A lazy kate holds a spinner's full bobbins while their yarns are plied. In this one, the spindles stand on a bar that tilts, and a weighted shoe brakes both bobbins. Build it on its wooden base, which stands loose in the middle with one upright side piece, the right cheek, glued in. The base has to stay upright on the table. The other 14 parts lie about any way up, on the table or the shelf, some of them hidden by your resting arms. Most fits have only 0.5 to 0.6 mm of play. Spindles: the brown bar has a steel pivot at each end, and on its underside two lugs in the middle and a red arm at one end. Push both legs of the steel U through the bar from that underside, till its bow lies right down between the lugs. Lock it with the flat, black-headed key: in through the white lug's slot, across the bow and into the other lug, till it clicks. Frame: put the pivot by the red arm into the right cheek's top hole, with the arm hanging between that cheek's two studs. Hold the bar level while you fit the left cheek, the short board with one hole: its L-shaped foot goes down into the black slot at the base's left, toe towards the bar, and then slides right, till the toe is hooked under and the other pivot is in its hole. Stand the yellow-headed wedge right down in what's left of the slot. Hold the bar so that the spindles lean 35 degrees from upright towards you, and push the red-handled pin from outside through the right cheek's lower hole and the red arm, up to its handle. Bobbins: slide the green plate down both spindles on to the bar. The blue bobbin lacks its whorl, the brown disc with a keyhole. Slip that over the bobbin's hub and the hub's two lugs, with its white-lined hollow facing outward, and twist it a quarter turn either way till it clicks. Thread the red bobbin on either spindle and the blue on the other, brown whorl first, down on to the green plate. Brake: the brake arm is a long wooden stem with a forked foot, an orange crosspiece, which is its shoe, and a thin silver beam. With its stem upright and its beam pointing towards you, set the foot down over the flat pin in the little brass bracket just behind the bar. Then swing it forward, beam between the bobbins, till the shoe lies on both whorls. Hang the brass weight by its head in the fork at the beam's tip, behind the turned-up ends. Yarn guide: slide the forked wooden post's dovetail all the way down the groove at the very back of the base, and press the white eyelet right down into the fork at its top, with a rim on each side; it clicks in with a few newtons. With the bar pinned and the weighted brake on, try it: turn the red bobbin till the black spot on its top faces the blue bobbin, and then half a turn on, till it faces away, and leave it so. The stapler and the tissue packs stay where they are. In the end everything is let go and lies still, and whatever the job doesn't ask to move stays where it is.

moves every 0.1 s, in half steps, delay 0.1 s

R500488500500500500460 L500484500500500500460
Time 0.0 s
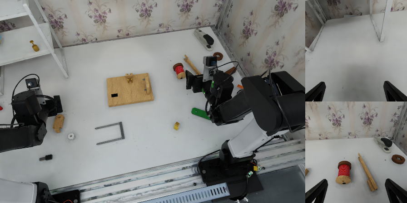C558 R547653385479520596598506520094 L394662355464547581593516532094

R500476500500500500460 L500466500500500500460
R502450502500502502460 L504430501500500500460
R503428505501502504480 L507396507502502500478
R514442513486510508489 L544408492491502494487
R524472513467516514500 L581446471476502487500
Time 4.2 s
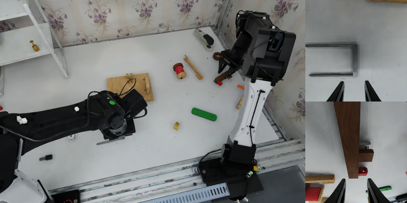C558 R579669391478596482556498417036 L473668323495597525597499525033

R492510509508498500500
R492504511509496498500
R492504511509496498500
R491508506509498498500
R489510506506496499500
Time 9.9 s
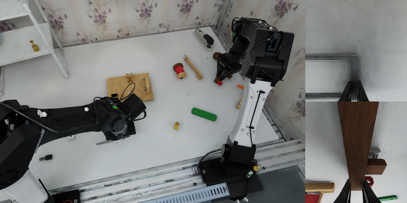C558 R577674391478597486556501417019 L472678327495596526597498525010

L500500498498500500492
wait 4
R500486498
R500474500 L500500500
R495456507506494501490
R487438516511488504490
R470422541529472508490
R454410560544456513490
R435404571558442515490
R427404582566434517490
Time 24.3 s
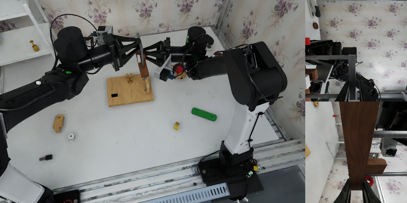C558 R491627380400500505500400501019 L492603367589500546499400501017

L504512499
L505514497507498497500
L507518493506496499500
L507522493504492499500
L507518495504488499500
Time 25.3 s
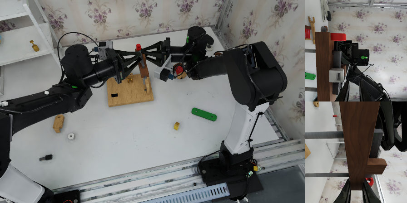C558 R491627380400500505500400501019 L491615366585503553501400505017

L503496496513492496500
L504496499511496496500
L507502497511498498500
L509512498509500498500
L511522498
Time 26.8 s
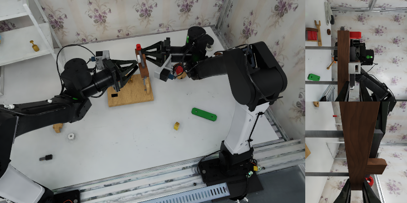C558 R491627380400500505500400500019 L487621363582501557500400503016

L498482491506500499500
L499484494506500499500
L499488496
L501490496
L501490496
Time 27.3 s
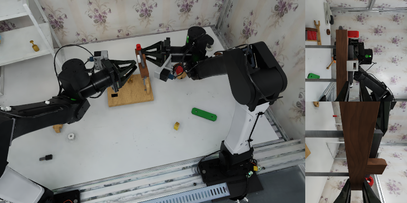C558 R491627380400500505500400500019 L487620362582501557499400502016

L501490496
L500494498
hold
hold
hold
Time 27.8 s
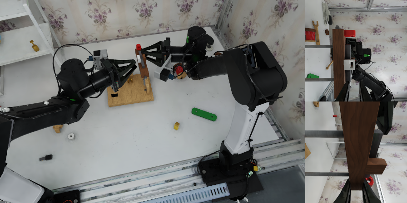C558 R491627380400500505500400500019 L487619362582499557499400500016

hold
hold
hold
L489504492496500501522
L477504483494498501522
L469508480489494504512
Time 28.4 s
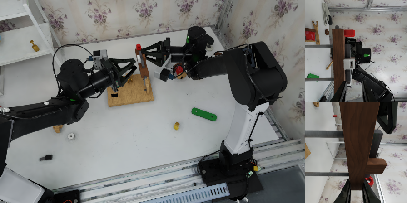C558 R491627380400500505500400500019 L486619361582499557499400500032

L465510481484490507500
L458526478475484512500
L446544471464478517500
L426566461450468525500
L411580452441460529500
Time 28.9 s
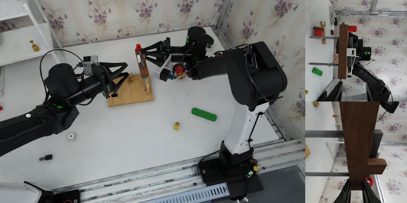C558 R491627380400500505500400501019 L479618354578507562503400508038

L397598443430452535500
L388618436421448538500
L380632428414444542500
L373636418410442542500
L368630411408440543500
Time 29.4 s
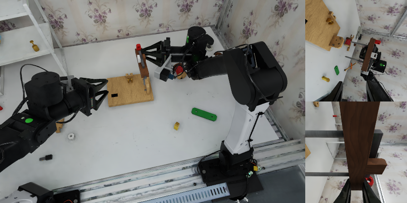C558 R491627380400500505500400501019 L463628343556541572514410541038

L365612407412440542500
L364602402414438542500
L364598394414438542500
L365594388416438543500
L366590384416440543500
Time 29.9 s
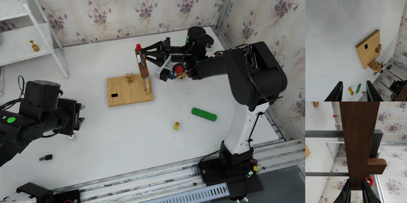C558 R491626380400500505500400501019 L439647327515584553509446584038

L368584383416440543500
L370574381419442541500
L383560390427448539500
L394552394434454536500
L421552413448468529500
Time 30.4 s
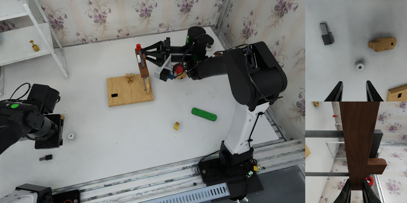C558 R491626380400500505500400501019 L417662313485598514486483598038

L439556425459478523500
L460538441471486515500
L475518461480490510500
L483504472486494508500
L487502471484494507500
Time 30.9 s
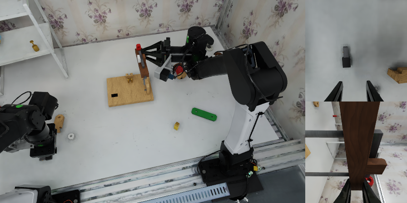C558 R491626380400500505500400501019 L411668307478598502479493597038

L486502469484494507500
L486502467482494507500
L488502467482496507500
L493502472485496505500
L496500481491498502500
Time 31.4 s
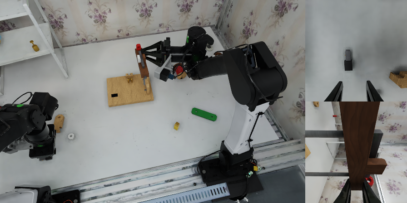C558 R491626380400500505500400501019 L410669306476597498477496597038

L498498489
L501498494
hold
hold
hold
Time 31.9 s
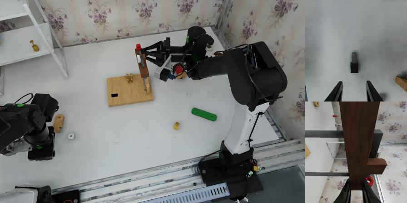C558 R491626380400500505500400501019 L410669303475597494477500597038

hold
L498510500
L496524497
L494534499
L493534505
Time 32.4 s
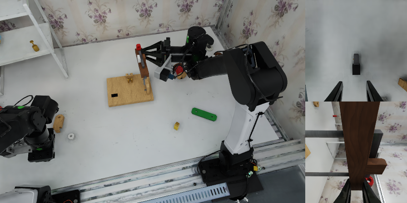C558 R491626380400500505500400501019 L409671302475597493476500597038

L494528511
L495522513
L496520511
L496520511
L495522507
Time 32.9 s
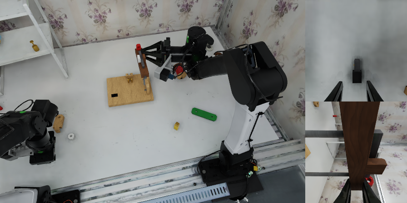C558 R491626380400500505500400501019 L408675302475597494475499597038

L495524507
L495522507
L496516509
L498510510
L498506510
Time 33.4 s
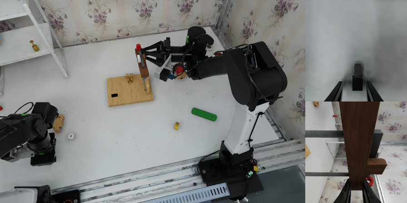C558 R491626380400500505500400501019 L408678302475597494475499597038

L498506508
L499506506
L499506506
L499504504
hold
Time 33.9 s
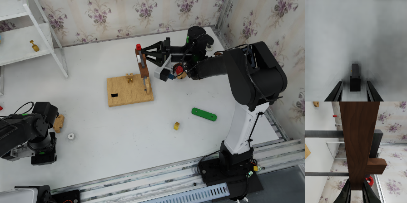C558 R491626380400500505500400501019 L408678303475597495476499597038

hold
hold
hold
hold
L500500498498498500463
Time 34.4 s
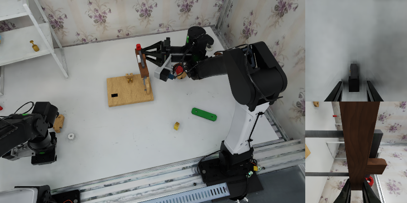C558 R491626380400500505500400501019 L408678303475597495477499597038

L500500498498498500463
L500500500498498500484
L500500500500498500486
L500500500500498500486
L500500500500498500486
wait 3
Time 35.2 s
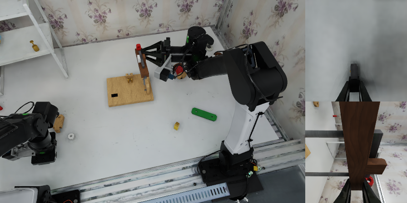C558 R491626380400500505500400501019 L407678303475597495476499597015

hold
R489508484498498498490 L500490500
R480516468498494498490 L500480500
R462534436495488493490 L500470500500502500490
R450550409492484490490 L503460505
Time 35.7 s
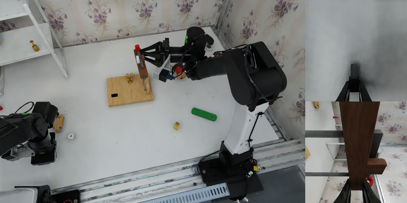C558 R489627378400500502500400501019 L407678302475597494476500597015

R439564384492482486490 L508456510504516499490
R433566373493480484490 L517458509506528499490
R433568373493482484490 L526458511507550497490
R436568378493484484490 L536458515507566497490
R447562396495488485490 L545458521507582495490
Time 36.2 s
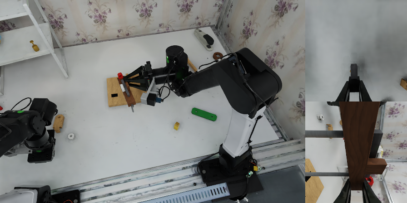C558 R474640351402509484490401508019 L410671303475597500491498600015

R454556412494490487490 L550458524507590493490
R466548434496494489490 L554460527507596493490
R476548446496496489490 L556460527510600492490
R490544468496498491490 L559460530510602492490
R499536484497500493490 L561458530510602492490
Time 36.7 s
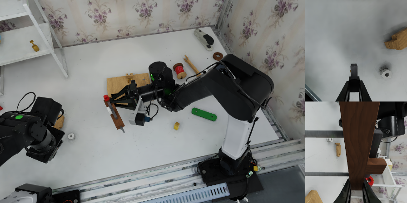C558 R466645338404513477485402509019 L417666306480597514539495592015

R503528493497502495490 L565456531512604492490
R505524495 L565456531512604490490
R505524493 L567456531514606491490
R506524491 L569454532514606489490
R505522493 L571452532516608489490
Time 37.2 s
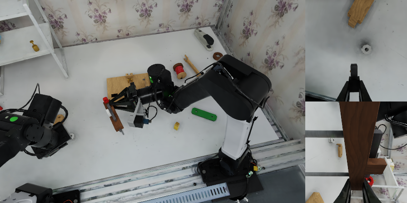C558 R466647337404514478483402510019 L426660309497597523585491551015

R501512494 L571452532519608487490
R499502496 L571452532518608489490
L574454531516608489490
L574452531517608487490
L574450529519608485490
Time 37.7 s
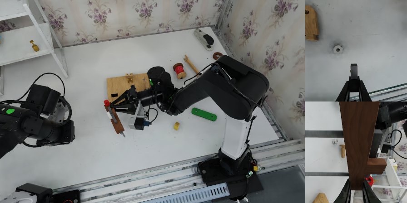C558 R466649336404515478482402510019 L436655313515596522599486495015

L575450525519608485490
L577450521519610485490
L575450521519608485490
L576452517518606483490
L571454514518596483490
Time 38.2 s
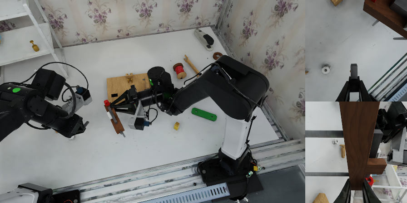C558 R466649336404515478482402510019 L444650317528595513582484445015

L567456511516586483490
L564462508513568484490
L563466510513552484490
L552472506511534486490
L538474503509522485490
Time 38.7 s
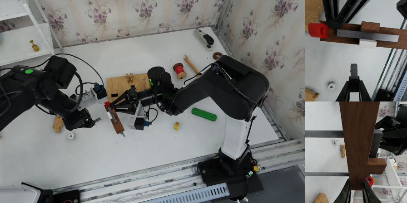C558 R466649336404515478482402510019 L452646320534594503553483417015

L530476504509514487490
L528478503509512487490
L527478505509510487490
L527478505507510487490
L523480507507508487490
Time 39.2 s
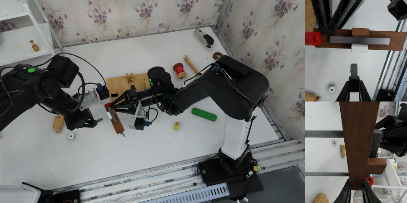C558 R466649336404515478482402510019 L454645320536593502548483414015

L515486505506506491490
L510494502503504494490
L506496503
L502498502
hold
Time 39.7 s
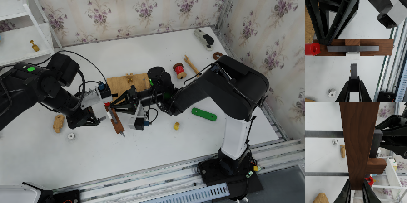C558 R466649336404515478482402510019 L456643320540591502545483412015

hold
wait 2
L500498502497500504490
L500498502495502507490
L502498502495502507490
L500506498493502507490
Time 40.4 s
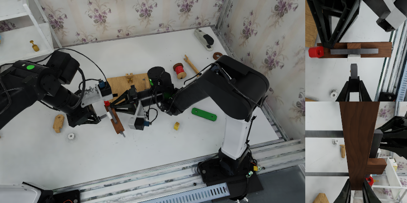C558 R466649336404515478482402510019 L458641322541591503544484412015

L497512493493500507490
L497510495495500507490
L497510495495500507490
L497510495495500505490
L497510495495500505490
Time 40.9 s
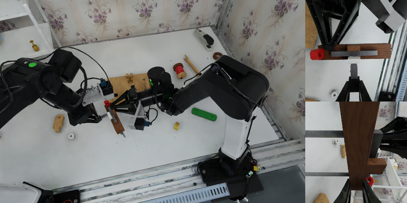C558 R466649336404515478482402511019 L458641322540592503543484411015

L497510495495500505490
L497510495495500505490
L496508497
L496502499
hold
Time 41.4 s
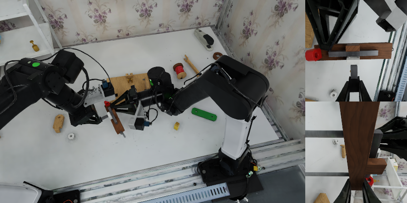C558 R466649336404515477482402511019 L458643321538592500543482411015

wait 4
L500500502
L500502502498498500490
hold
hold
hold
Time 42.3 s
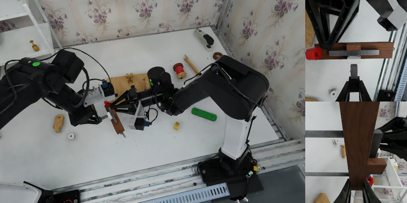C558 R466649336404515477482402511019 L457643321538593500544482412015

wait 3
L502500500
hold
L504498501
L506498501
L506498501
L506500501
L506500501
L506500501
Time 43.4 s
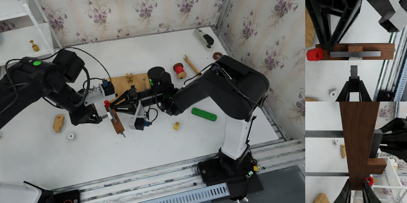C558 R466649336404515478482402510019 L458643322538593500545482412015

L506500501
L504500499
L504498499
hold
hold
hold
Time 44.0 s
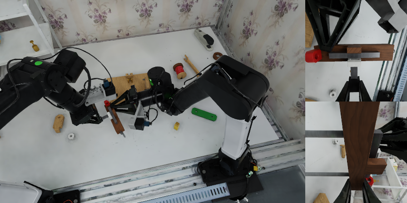C558 R466649336404515478482402510019 L458643322538593500544482412015

hold
L504498503
L507498505
L511498508
L513500509
L513502509
L513502509
L513500509
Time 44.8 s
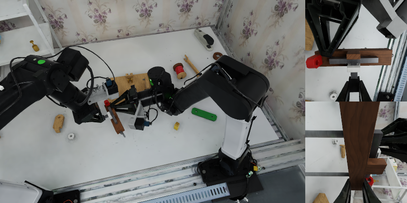C558 R466649336404515478482402510019 L461642323538593500544482412015

L513500509
L514500511
L515500509
L511500508
L505502505
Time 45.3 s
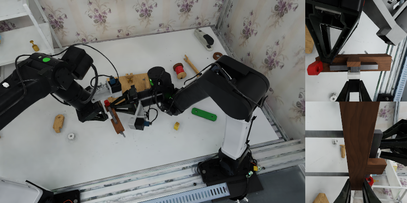C558 R466649336404515478482402510019 L463642324537593500544482412015

L505502505
L505502505
L505502505
L505502505
L505502505
L505500505
L503500505
L503500505
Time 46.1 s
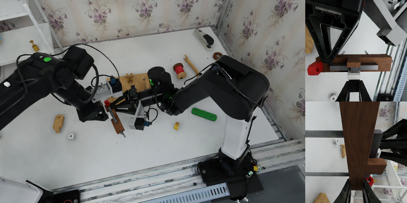C558 R466649336404515478482402511019 L463642324537593499545482412015

L504500503
L504500503
L504500503
L504500503
L504500503
L504500503
L504500503
L504500503
L504500503
L504500503
L507500505
L509500506
L509500506
L509500506
L507498505
L507498503
L507498503
L507498503
L507498503
L507498503
L507500503
L507498503
L507498503
L507498503
L507500503
L506498503501502496514
L506498503500502498514
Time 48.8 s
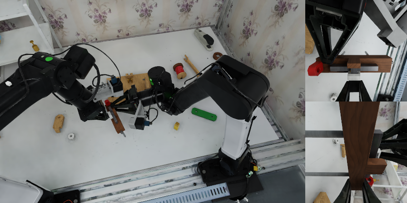C558 R466649337404515478482402511019 L463642324537593500545482412016

L506498503500500498512
R505506505 L489498492
R505506505 L491498492
R505504505 L491498492
R505504505 L491498492
R505504505 L491498492
R504504503 L491498492
R502504502 L491498492
R502504502 L493500493
R502504502 L495500493
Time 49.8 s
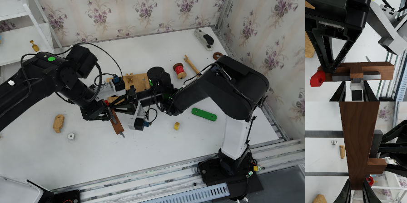C558 R465648336404515477483402510019 L465642325538592500544482412028

R502504500 L497498495
R502504500 L497498495
R502504500
R502504500
R502504500
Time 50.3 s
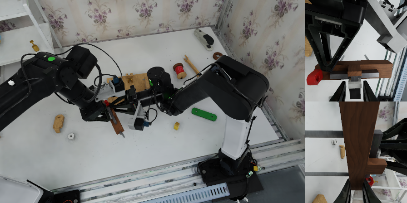C558 R465648336404515477483402510019 L465642325538593499544481412028

R502504500
R502504500
R502504498
R500504498
hold
R508504502496498497490 L491492502500500500513
R515506505493498495490 L483480503500498502513
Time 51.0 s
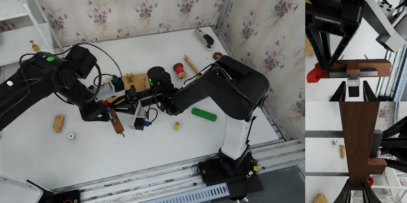C558 R466649336404515477482402510019 L465642324538593499544481412034

R523508508491498494490 L477470502500498502507
R525508507489498492490 L475464503
R526506501489496494490 L473454503506504499500
R527506497489496494490 L473444505511506496500
R529502496489496494490 L471426515525512487500
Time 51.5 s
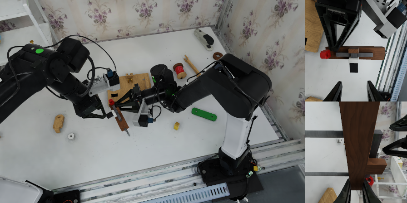C558 R470651339405518476478404518019 L461634326538592503545484412040

R530504494489496494490 L469416523537518479500
R530504492489494494490 L472430531547524470500
R531506490487494493490 L477446536553528468500
R535508488485494493490 L482482539555530466500
R537506489485494495490 L488510542555530468500
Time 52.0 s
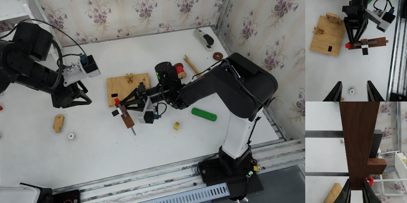C558 R475652340405520475474407526019 L452621331552582524538503408040

R543506490475496491490 L494528544552530471500
R545506490465496489490 L497530546552528473500
R517506497451504480490 L500528543549524477500
R487510502438510472490 L501526537545520480500
R457508510435516469490 L505510527536516484500
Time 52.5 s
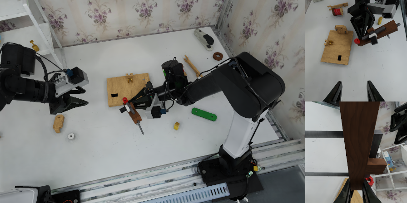C558 R481653341406521473469415542019 L449630335565569533531517406040

R439508519437522467490 L506496522527512489500
R440520517441526468490 L507488518518510491500
R448528518443528469490 L506492511511508494500
R451528519448528472490 L505496507507506495500
R451522521452528474490 L503500505505504497500
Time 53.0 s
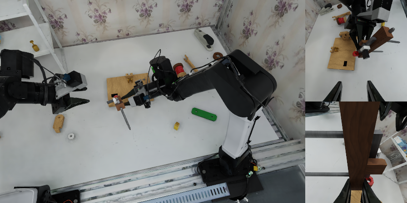C558 R471653344407528477464442573019 L449630338570561538526528408040

R448518518456528477490 L502504502
R448516516458528478490 L500508500
R452516515461526480490 L498508498
R459514514465524483490 L498508500
R471514511476518487490 L498506500
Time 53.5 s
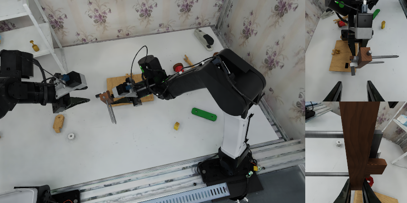C558 R463654346407533482470463588019 L450630338571559538525529408040

R482514507485512491490 L500506500
R487512504493506495490 L500504498
R489510502
R489508502
R487506502
